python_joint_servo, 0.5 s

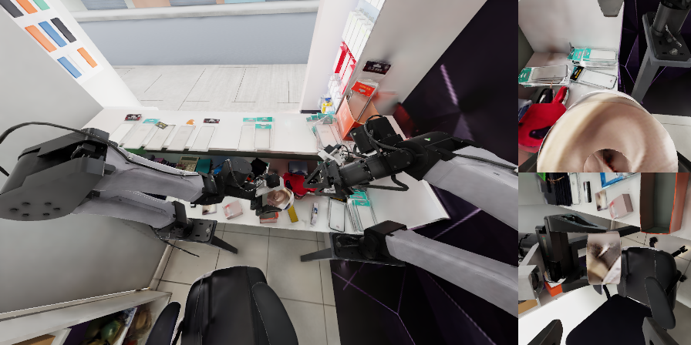R joints 24 57 44 -56 -44 28, 127 -117 409, -7 74 -67, 5 -67 -74, 68. L joints -60 79 20 29 23 12, 121 -15 327, 7 -87 -48, -100 -9 1, 84. Camera -82 5 803, 53 10 -84, 11 -99 -5
right.servo_j([0.425, 0.997, 0.767, -0.984, -0.765, 0.493])
right.gripper.move(0.068)
left.servo_j([-1.047, 1.377, 0.341, 0.505, 0.395, 0.210])
left.gripper.move(0.084)

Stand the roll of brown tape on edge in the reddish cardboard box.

right.servo_j([0.672, 1.095, 0.600, -0.469, -0.632, 0.830])
right.gripper.move(0.069)
left.gripper.move(0.043)
